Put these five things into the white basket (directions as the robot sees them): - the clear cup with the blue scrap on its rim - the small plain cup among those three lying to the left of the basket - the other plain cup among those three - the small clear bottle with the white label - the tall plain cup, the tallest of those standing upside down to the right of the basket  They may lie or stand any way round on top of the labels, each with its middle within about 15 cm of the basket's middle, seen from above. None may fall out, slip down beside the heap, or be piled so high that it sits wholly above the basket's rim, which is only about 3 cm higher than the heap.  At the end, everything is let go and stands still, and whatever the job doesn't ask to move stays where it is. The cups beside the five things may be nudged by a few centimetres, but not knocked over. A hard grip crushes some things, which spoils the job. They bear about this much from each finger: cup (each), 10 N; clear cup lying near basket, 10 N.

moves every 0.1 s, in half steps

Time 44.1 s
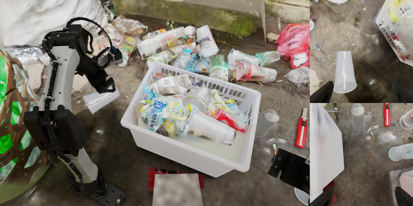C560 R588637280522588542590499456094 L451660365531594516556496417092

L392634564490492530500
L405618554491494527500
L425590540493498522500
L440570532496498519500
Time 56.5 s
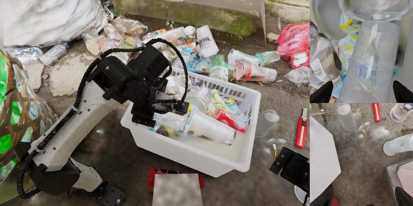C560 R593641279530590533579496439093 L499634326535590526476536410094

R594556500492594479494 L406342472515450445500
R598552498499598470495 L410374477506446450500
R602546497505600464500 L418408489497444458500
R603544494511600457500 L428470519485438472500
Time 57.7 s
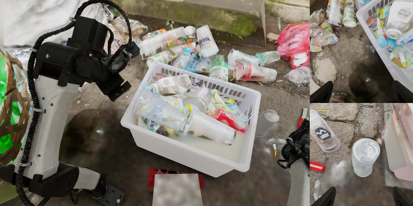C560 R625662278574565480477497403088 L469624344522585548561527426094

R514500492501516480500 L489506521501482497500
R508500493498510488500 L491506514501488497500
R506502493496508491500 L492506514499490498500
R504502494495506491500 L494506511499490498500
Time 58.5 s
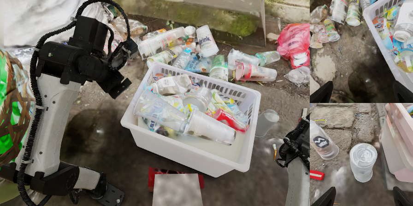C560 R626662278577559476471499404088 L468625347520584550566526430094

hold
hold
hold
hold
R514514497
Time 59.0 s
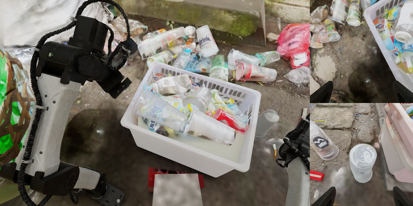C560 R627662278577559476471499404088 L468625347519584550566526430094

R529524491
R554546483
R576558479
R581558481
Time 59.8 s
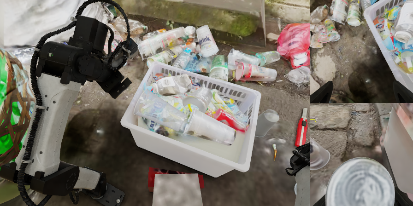C560 R641675272577558473469497405083 L468625347519584550566526430094

R520506507505494502495
R511504506503494503495
R510504505503494503495
R510502503503494503495
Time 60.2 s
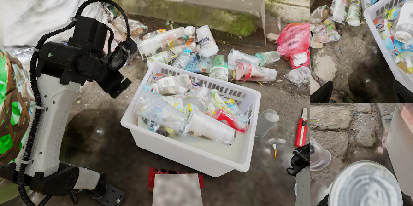C560 R642676273578558475470498405076 L468625347519584550566526430094

R508502503503496503495
R504502500501496504495
R503502501501498504495
R503500501501498502495
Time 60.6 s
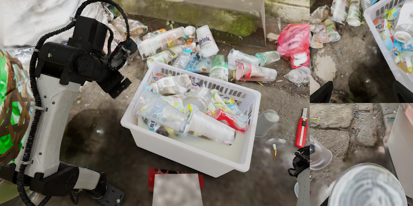C560 R643676273577559476472498404069 L468625347520584550566527430094

R503498501500500500495
R502498499500500500495
R501498502502500499495
R501496502502500499495
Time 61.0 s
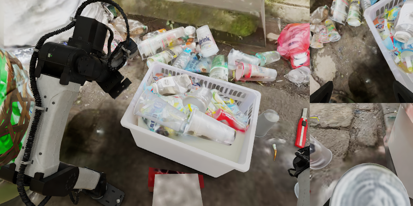C560 R643676273577559477472498404064 L468625347520584550566527430094

R500496500502500499495
R500498500502500499495
R500498500502500499495
R500496500502500499509
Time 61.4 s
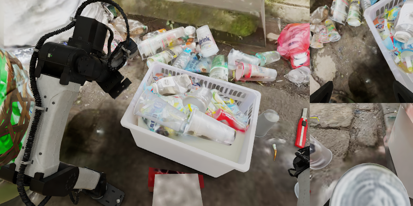C560 R643676273577560477472498404063 L468625347520584550566527430094

R500498500
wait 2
R488478509500496500500
R478458515500490500500
R453418533503476501500
R432376546504466500500
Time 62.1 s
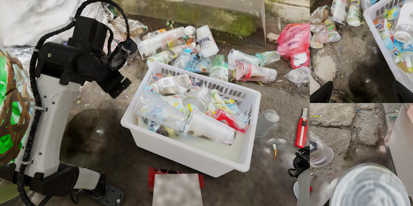C560 R640673275577561480476499403063 L468625347520584550566527430094

R414338561506454498500
R409326563506450498500
R403340555500450500500
R398356548493448505500
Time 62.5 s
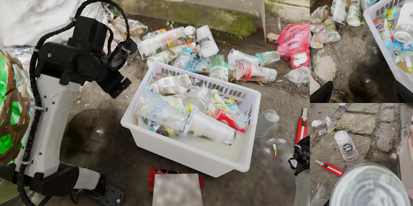C560 R629647287582557504500507400063 L468625347520584550566527430094

R396366547491446504500
R394366543491446504500
R392364542492446501500
R391362540494444500500
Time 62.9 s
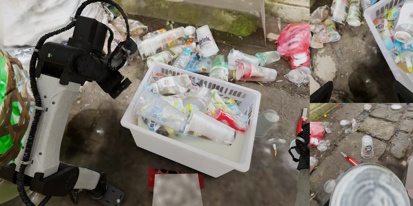C560 R615623297579555527527509404063 L468625347520584550566527430094

R386380544491442499500
R385408551487440501500
R392452555480444504500
R400480552478448504500
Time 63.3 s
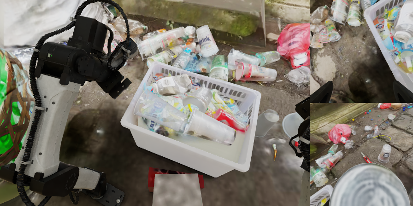C560 R600603306570551550553510416063 L468625347520584550566527430094

R421498535480460504500
R436504523484470502500
R459504510487480501500
R472504505492488501500
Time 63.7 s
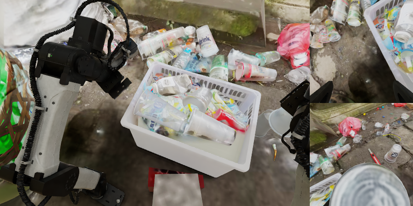C560 R592603310563554556564506423063 L468625347520584550566527430094

R482504503494492500500
R484504502494494500500
R484502502496494500500
R484502502496494501500
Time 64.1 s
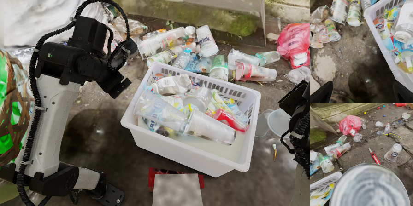C560 R591603310562555556565505424063 L468625347520584550566527430094

R487500501
R494500500
hold
hold
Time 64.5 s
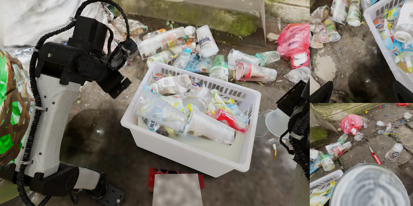C560 R590603310561556556566504425063 L468625347520584550566527430094

hold
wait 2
R480494514500490500500
R457488527499480498500
R414492555499460498500
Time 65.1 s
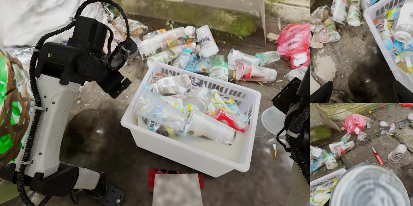C560 R586602313557556560571504429063 L468625347520584550566527430094

R382500572495448498500
R370524579492442497500
R373542582490444497500
R407564564492458497500
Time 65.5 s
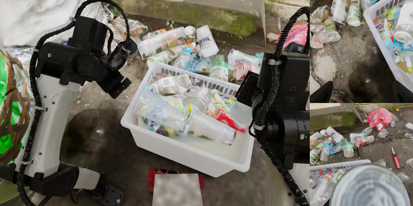C560 R565608324537561570589499454063 L468625347520584550566527430094

R437566554499470498500
R471550535506484500500
R488508518519492499500
R493492505518496502530
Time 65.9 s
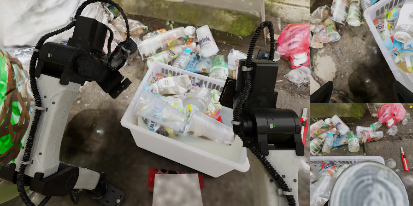C560 R560619328532563571592496462070 L468625347520584550566527430094

R494492507514496503530
R497486508511498502517
R498478505513500501500
R499478503513500501500
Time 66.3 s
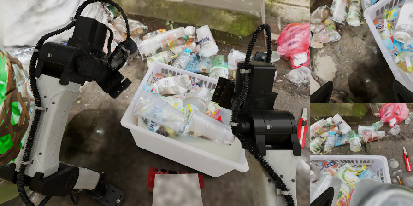C560 R559620329531563571593497463093 L468625347520584550566527430094

R499478503513500501500
R500480500511500500500
R501480497509500501500
R500484496
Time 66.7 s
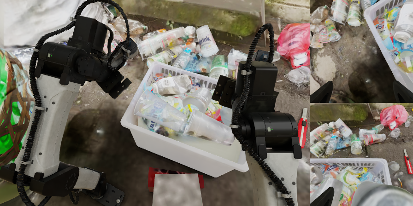C560 R559618330530560574593499463093 L468625347520584550566527430094

R501494497
hold
R500508500
R500508500
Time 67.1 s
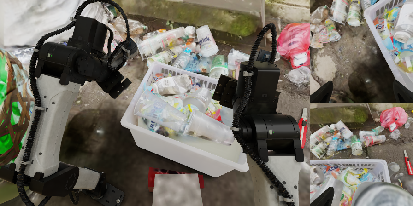C560 R559617329530559575593500463093 L468625347520584550566527430094

R500506500
R500504500
R500504500
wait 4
R495486482
R486468465497496499500
R472432429502492499500
R463396399509488501500
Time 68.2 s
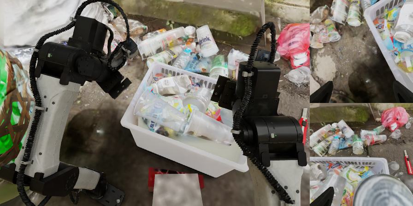C560 R556613326528559576594500466093 L468625347519584550566527430094

R462388386515488501500
R468394384520488501500
R479428407515490501500
R487456434509494501500
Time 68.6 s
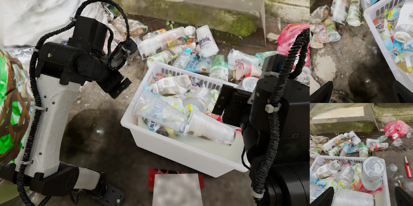C560 R550596311522548585596505472093 L468625347519584550566527430094

R493484466
R496496484
R500500489
R500498489
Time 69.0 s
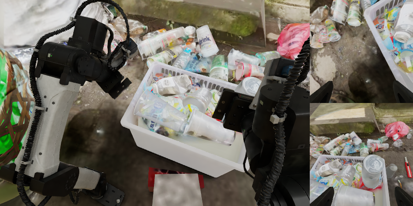C560 R550595309521548585596505473093 L468625347519584550566527430094

R501498491
R501498491
R501496491
R500496494
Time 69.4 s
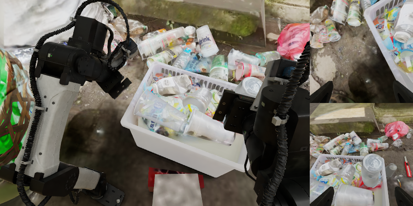C560 R550594308521548585596505473093 L468625347519584550566527430094

hold
hold
R501502502
hold
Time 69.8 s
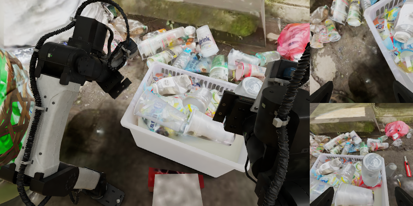C560 R549594307521549585596505474093 L468625347519584550566527430094

hold
hold
R501502504
R501502504
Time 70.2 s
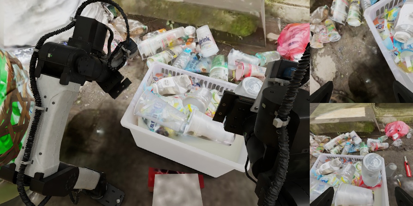C560 R549594307521549585596505474093 L468625347519584550566527430094

R501502504
R501502504
R501502504
R501502504
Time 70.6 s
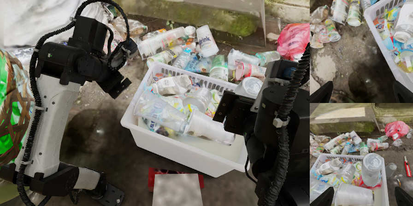C560 R549594307521549585596505474093 L468625347519584550566527430094

hold
hold
hold
hold
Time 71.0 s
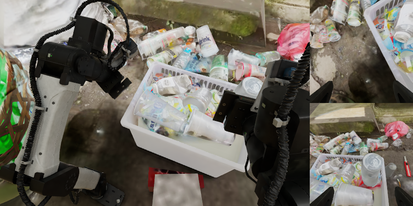C560 R550594307521549585596504473093 L468625347519584550566527430094

done
